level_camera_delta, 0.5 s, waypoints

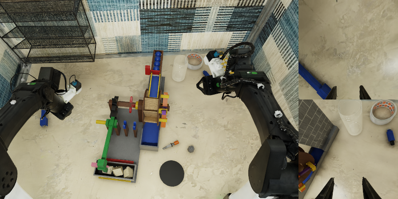R 205 660 435, -37 79 48, 91 22 34, 45. L -349 741 367, -6 97 23, 80 18 -57, 36. Camera 827, -1 87 49, 100 1 0

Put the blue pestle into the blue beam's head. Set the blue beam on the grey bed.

R575607641509485454499 L404517535527429478499
